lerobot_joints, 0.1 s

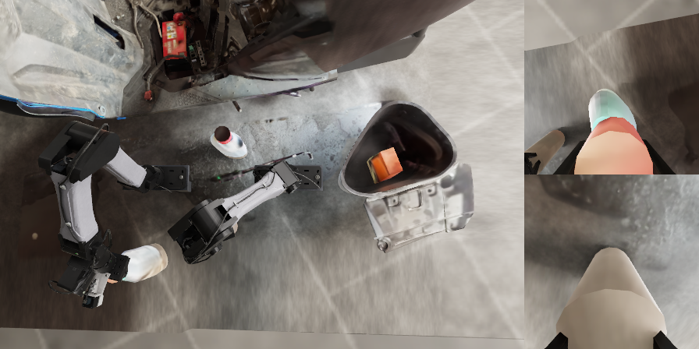R joints 128 139 55 -8 9 108, -163 31 143, 15 5 -99, 34 -94 0, 50. L joints 162 78 40 -27 0 -7, -286 295 384, -40 11 -91, 19 98 4, 48. Camera -122 -204 1362, 13 7 -99, 1 -100 -7
{"right_j1.pos": 127.8, "right_j2.pos": 139.1, "right_j3.pos": 55.3, "right_j4.pos": -8.3, "right_j5.pos": 9.4, "right_j6.pos": 107.8, "right_grip.pos": 54, "left_j1.pos": 162.2, "left_j2.pos": 77.9, "left_j3.pos": 40.5, "left_j4.pos": -27.1, "left_j5.pos": -0.1, "left_j6.pos": -7.2, "left_grip.pos": 52}

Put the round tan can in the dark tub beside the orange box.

{"right_j1.pos": 127.7, "right_j2.pos": 139.2, "right_j3.pos": 55.2, "right_j4.pos": -8.5, "right_j5.pos": 9.2, "right_j6.pos": 107.7, "right_grip.pos": 7, "left_j1.pos": 162.2, "left_j2.pos": 78.1, "left_j3.pos": 40.8, "left_j4.pos": -27.3, "left_j5.pos": 0.0, "left_j6.pos": -7.1, "left_grip.pos": 7}
